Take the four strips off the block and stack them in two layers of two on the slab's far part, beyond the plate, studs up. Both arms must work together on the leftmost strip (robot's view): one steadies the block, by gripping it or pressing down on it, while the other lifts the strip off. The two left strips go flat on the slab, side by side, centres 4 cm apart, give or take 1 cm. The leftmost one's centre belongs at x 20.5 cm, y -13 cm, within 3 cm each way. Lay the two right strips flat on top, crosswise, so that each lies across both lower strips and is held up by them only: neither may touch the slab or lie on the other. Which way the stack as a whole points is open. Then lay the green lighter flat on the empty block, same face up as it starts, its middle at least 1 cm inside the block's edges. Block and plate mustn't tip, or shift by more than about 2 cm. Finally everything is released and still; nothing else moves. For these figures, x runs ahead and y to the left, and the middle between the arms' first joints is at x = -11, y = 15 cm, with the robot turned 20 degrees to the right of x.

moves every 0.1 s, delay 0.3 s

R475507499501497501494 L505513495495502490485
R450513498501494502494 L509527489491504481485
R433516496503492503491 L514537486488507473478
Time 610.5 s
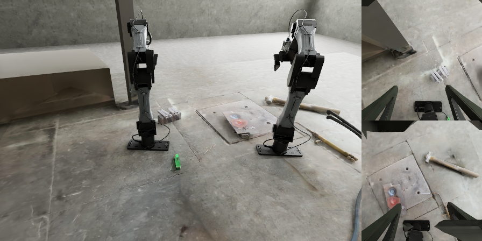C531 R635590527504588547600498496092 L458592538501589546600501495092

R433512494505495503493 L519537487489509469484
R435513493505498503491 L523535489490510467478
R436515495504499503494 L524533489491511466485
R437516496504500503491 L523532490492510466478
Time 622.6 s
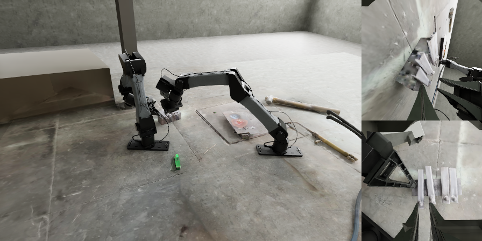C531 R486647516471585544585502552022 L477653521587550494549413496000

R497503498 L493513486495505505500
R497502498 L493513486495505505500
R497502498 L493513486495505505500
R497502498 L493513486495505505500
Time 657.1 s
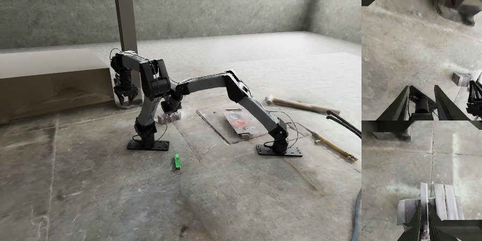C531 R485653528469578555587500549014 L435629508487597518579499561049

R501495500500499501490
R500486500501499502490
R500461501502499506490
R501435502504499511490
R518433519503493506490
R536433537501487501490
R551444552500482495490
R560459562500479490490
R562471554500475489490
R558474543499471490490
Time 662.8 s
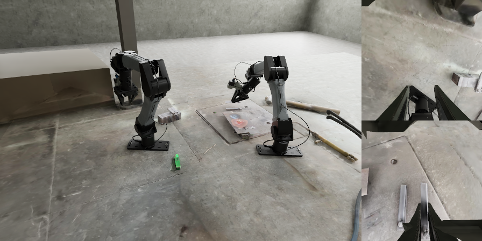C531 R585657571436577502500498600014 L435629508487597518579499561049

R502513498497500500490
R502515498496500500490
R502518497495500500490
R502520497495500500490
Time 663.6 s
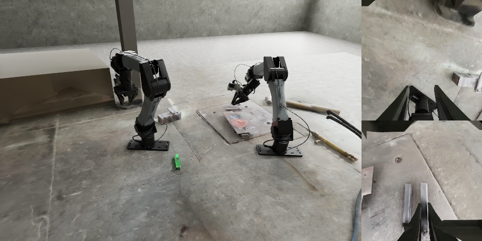C531 R585660567436577496499504600014 L435629508487597518579499561049

R502509500498500500515
R502508500498501500515
R502508500498501500513
R502509500
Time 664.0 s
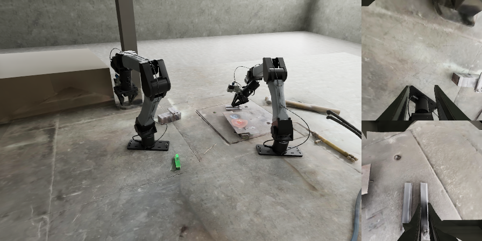C531 R585662567436577494499506600015 L435629508487597518579499561049

R502509499
R502509499
R502509499
R502509499
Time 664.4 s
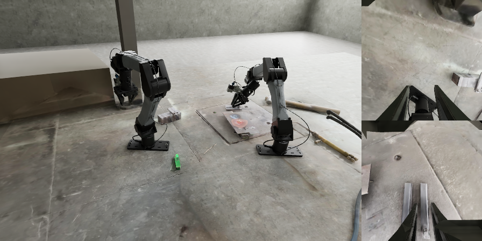C531 R585662567436576494499506600028 L435629508487597518579499561049

R502509499
R502509499
R502509499
R502509499
R502509499
R502509499
R502509499
R502509499
R502509499
R502509499
R502509499
R502509499
R502509499
R502509499
R502509499
R502509499
R502508499
R502507499
R502506499
R502506500
R502506499
R502506499
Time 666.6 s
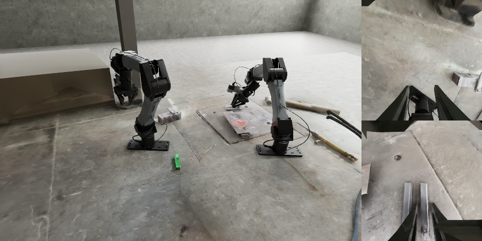C531 R585663567435576494499507600028 L435629508487597518579499561049

R502506499
R502481504505500499500
R502456508512500499500
R501432510519500499500
R499410511525500500500
R478415508523497502508
R457435503517494504508
R436462500509491506512
R421473497505489507509
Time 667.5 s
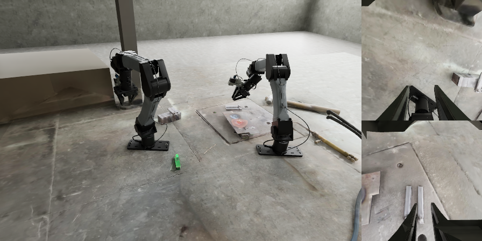C531 R585647569435576505499493600030 L435629508487597518579499561049

R418476495503488509513
R420484492501489509509
R422489487499490508512
R422488482498490508508
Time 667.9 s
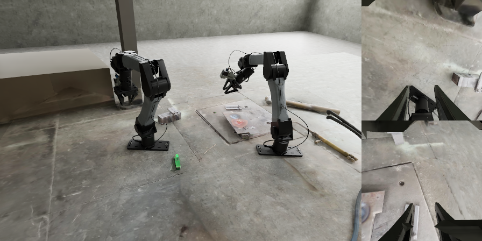C531 R567637568431572504489483598046 L435629508487597518579499561049

R423485477498489508512
R424485474498489509509
R426485469497489508512
R428486465497489508508
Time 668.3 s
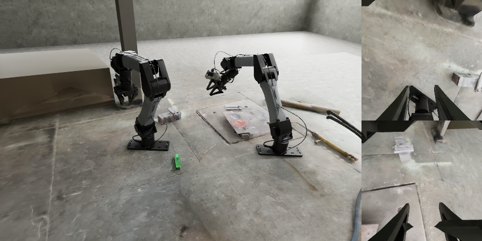C531 R543637562426567493477484596062 L435629508487597518579499561049

R431485460496489508511
R433485457496489508508
R439488458495490506511
R444491460495490505508
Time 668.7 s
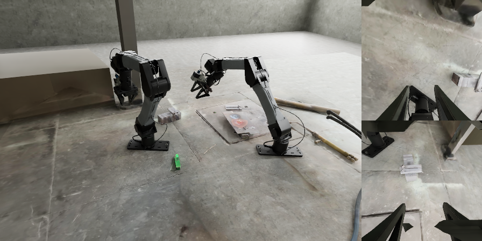C531 R520637552424562481465486593077 L435629508487597518579499561049

R458505470495493503505
R470517478494495500500
R482522489494498498500
R489522496495499498500
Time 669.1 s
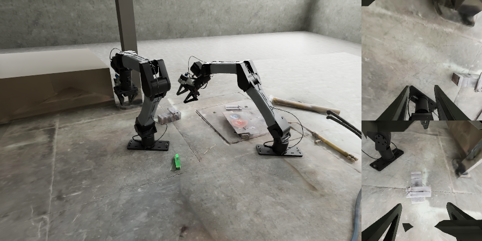C531 R502637538425557468454489588090 L435629508487597518579499561049

R491512497497500499500
R491504497
R491495497
R492494497
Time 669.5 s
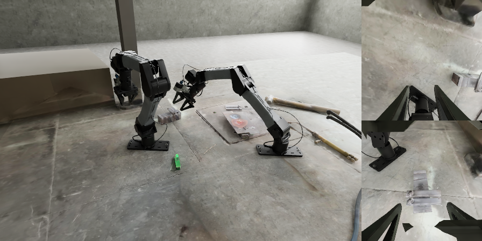C531 R498648535428558462452498588091 L435629508487597518579499561049

R493494496
R493494495
R493494495
R493494495
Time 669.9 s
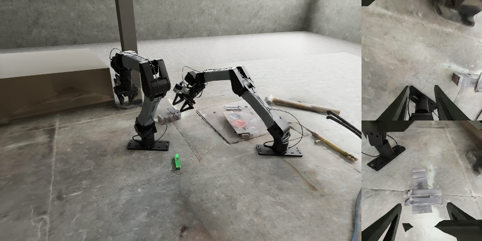C531 R498650535428558462453498588091 L435629508487597518579499561049

R493494495
R493494495
R493494495
R493494495
R493494495
R493494495
R494495496
R495495497
R496495498
R497495499
R497495499
R497495499
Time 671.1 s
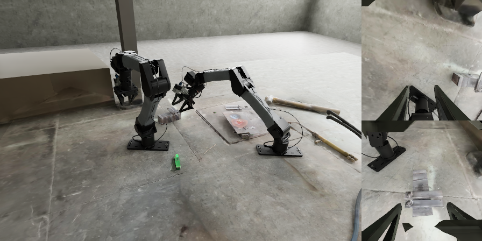C531 R497649534428558462452498588091 L435629508487597518579499561049

R497495499
R497495499
R497495499
R497496499
R498496500
R498496501
R499496501
R499496501
R498497502
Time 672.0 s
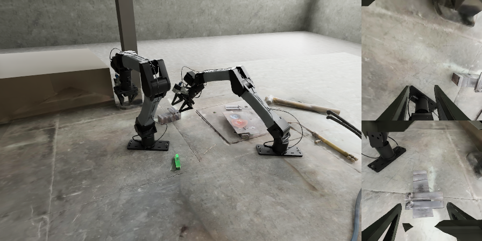C531 R497649534428557462452498588091 L435629508487597518579499561049

R496499503
R497502503500500500500
R498506502
R499510500498500499500
R500512500498500498500
R500513500498500498500
R500513500498500498500
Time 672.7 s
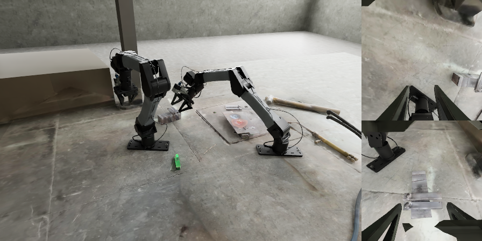C531 R496649534427557462452498588091 L435629508487597518579499561049

R500508500
R499504501
hold
hold
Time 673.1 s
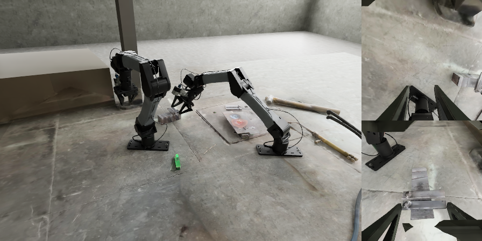C531 R496653534428558460452501588091 L435629508487597518579499561049

hold
hold
hold
hold
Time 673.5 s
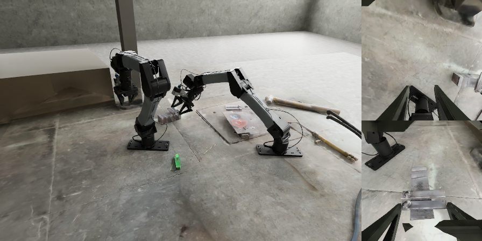C531 R496653534428558460452501588091 L435629508487597518579499561049

hold
hold
hold
R500500500500500500460
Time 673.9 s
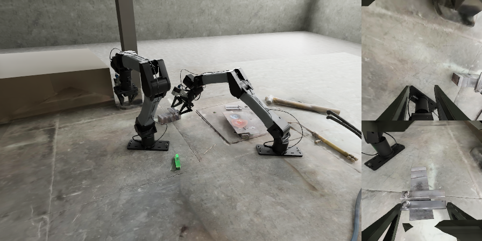C531 R496654534429558460452501588091 L435629508487597518579499561049

R500500500500500500460
R500500500500500500460
R500500500500500500460
R500500500500500500460
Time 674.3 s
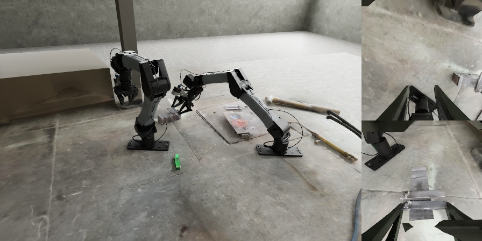C531 R496654534429558460452501588084 L435629508487597518579499561049

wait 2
R500492500501500501490
R499484501502500502490
R500459502506501506490
R500434504510501510490
R520433518511504509490
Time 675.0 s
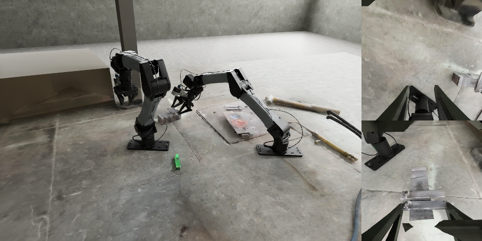C531 R496654534429558460452501588084 L435629508487597518579499561049

R541439532510507507490
R559460543507509504490
R571481552505511501490
R574491547504511500490
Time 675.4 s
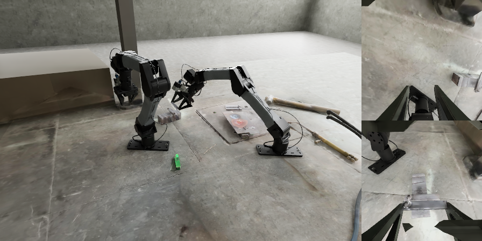C531 R497643535426556463453495588084 L435629508487597518579499561049

R572490538505509501490
R571483531506508502490
R572478528507508502490
R575477524507508502490
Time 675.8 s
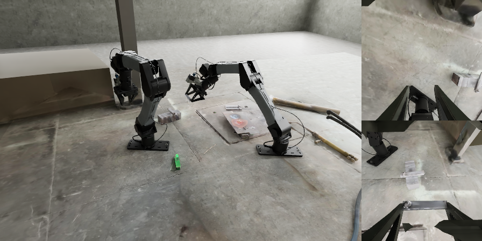C531 R518642552422557474466497594084 L435629508487597518579499561049

R576480521507508502490
R577482516507509502490
R578484512507509502490
R578484505506509502490
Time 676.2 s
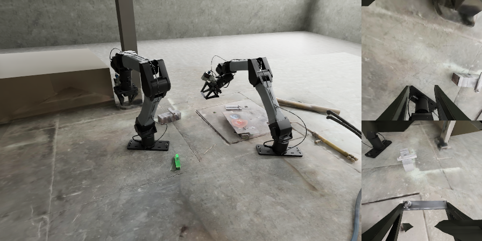C531 R541641562421559483477498597084 L435629508487597518579499561049

R577484502506509502490
R571487498507509502490
R566490495507508502490
R548502493507505502490
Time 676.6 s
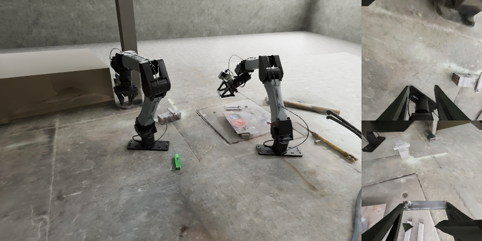C531 R566642568419559493491499600084 L435629508487597518579499561049

R533513493507503501490
R517519493506500501490
R508519494505499501490
R503515495504499501490
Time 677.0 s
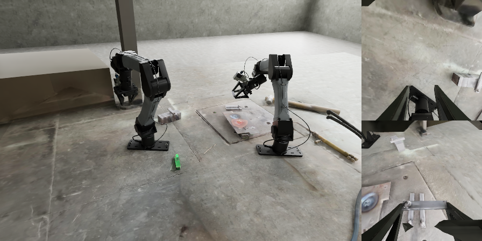C531 R587645568418558503502498600084 L435629508487597518579499561049

R504516495
R504512494
R504509494
R504506494
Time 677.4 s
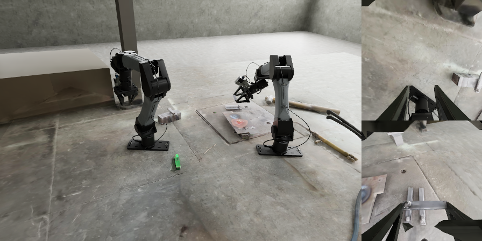C531 R588650568418557505501494600084 L435629508487597518579499561049

R504505495
R504505495
R504505495
R504505495
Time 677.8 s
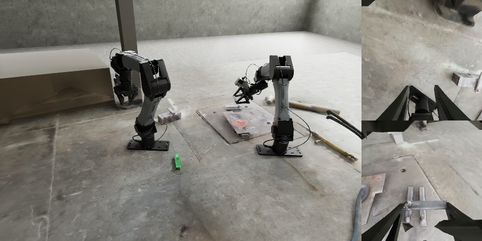C531 R588651567418557505501494600084 L435629508487597518579499561049

R504505495
R504505495
R504503497
R504501499
R502499500
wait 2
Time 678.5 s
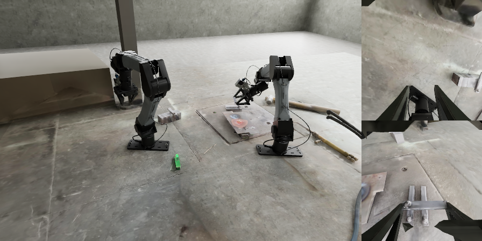C531 R589653566418557504501494600084 L435629508487597518579499561049

hold
hold
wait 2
R501498500
R501498500
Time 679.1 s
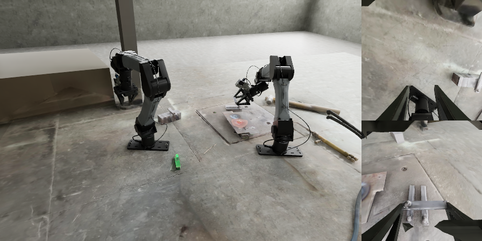C531 R589653566418557504501494600084 L435629508487597518579499561049

R501498500
R500498501
R500498501
R500498501
R500498501
R501504496499499500490
R501509491496497500490
R501509491496498500490
R501509495497498500490
R500510497
R500513497496500500490
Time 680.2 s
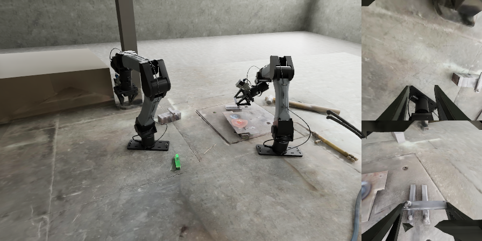C531 R589654565418557503500494600084 L435629508487597518579499561049

R500515496495500500490
R500516495494500500490
R500517495493500500490
R500517495494500500490
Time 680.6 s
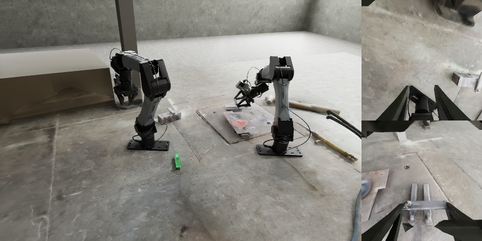C531 R589655564418557502499495600084 L435629508487597518579499561049

R500516496494500500490
R500515496495500500490
R500512496496500500490
R500509497497500500490
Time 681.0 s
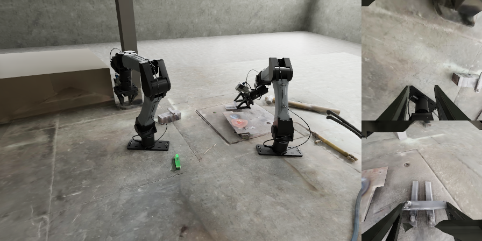C531 R589659564417556500499499600084 L435629508487597518579499561049

R500507497497500500514
R500506497497500500509
R500506497497500500508
R500507497497500499500
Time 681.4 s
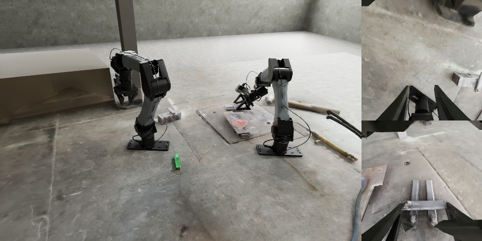C531 R589661563417556499499501600084 L435629508487597518579499561049

R500507497497500499500
R500507497497500499500
R500507497497500499500
R500507497497500499500
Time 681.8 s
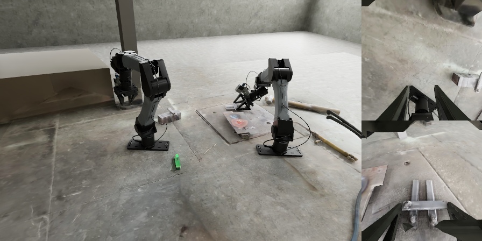C531 R589661563417556499499501600091 L435629508487597518579499561049

R500507497497500499500
R500507497497500499500
R500506497497500499500
R500505498
R500503499
R500502499
R500502499
R500502499
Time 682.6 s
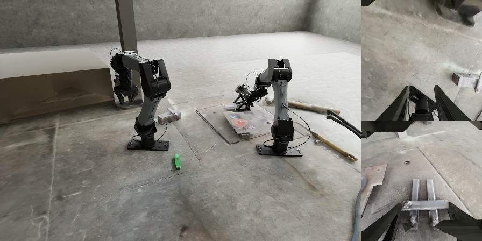C531 R589662563417556498499502600091 L435629508487597518579499561049

R500502499
R500502499
R500502499
R500502499
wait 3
R501474504506500499500
R501448508513500499500
R497424509512500497500
R493403510511501497500
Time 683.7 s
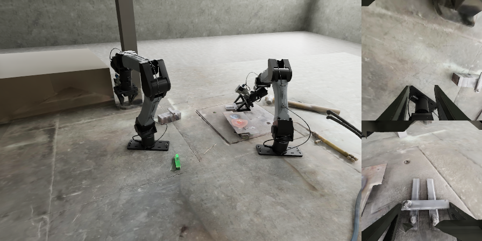C531 R589662563417556498499503600091 L435629508487597518579499561049

R471417512505504489492
R447441509497507481492
R427466500489511475488
R424478498486517473492
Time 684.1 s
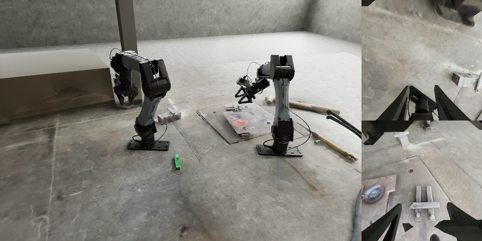C531 R589646563419559500500501600089 L435629508487597518579499561049

R430481498490525474489
R433483501494530476492
R434490497497533479489
R432490497501535483492
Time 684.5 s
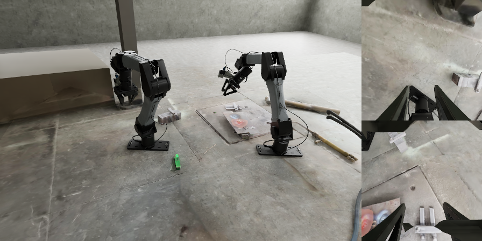C531 R564637562436577495504510599074 L435629508487597518579499561049

R433493493504537489489
R433492491507538493493
R435490486508539499490
R434488484510539503493
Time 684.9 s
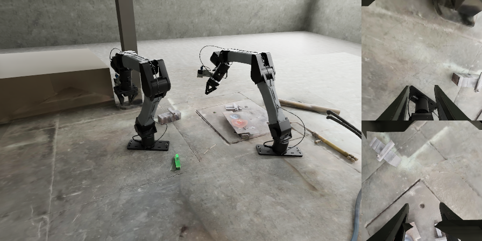C531 R540635556455589505530510595060 L435629508487597518579499561049

R437487477510538509491
R439486473510537513494
R446488471509535515491
R454495469507533514494
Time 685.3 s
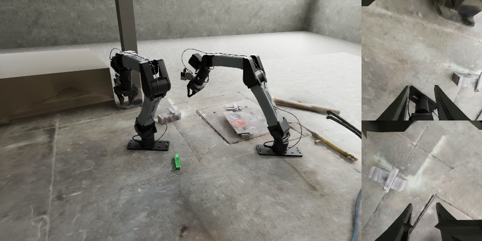C531 R516636547463590524557502582047 L435629508487597518579499561049

R467513479505528508495
R477526487503523504500
R487527500503517501500
R492518508503511501500
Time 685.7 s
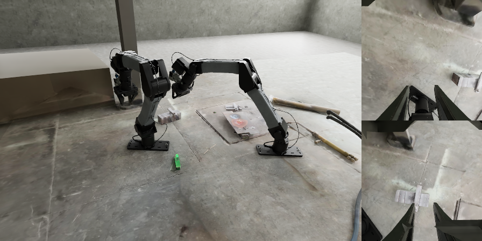C531 R496634534461582542577505564037 L435629508487597518579499561049

R494504510504507502500
R492496508504504503500
R491489507505503504500
R491486507505502505500
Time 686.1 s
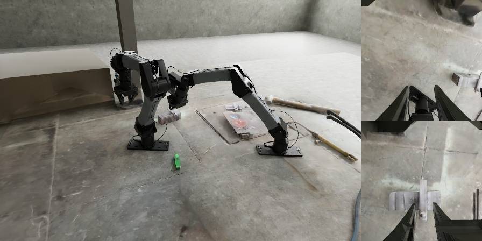C531 R494649530472585545585501552036 L435629508487597518579499561049

R491485506505502505500
R492485505504501504500
R492485505504501504500
R492485505504501504500
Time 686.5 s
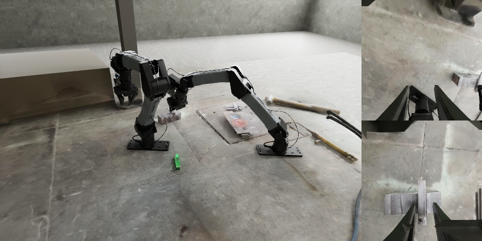C531 R494651531473585545586500550036 L435629508487597518579499561049

R492485505504501504500
R493485505504501504500
R493486505504501504500
R493486505504501504500
R493486505504501504500
R493486505504501504500
R493486505504501504500
R494487504504501503500
R495489503503501503500
R497493501
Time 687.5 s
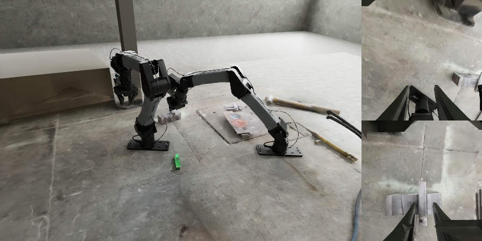C531 R493650531473584546587501550036 L435629508487597518579499561049

R497494499
R498495499
R498495499
R498495499
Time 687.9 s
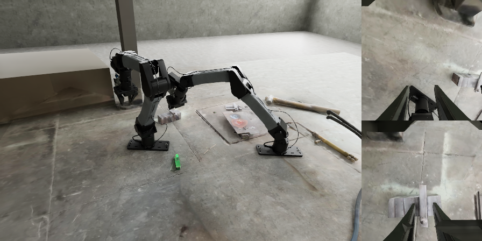C531 R492648532471583549587501549036 L435629508487597518579499561049

R498495499
R498495499
R498495499
R498495498
R498495498
R496497498500498501500
R495498499500497501500
R495497499
R496499498
R497503498
R498507498499497498500
R499510497499497497500
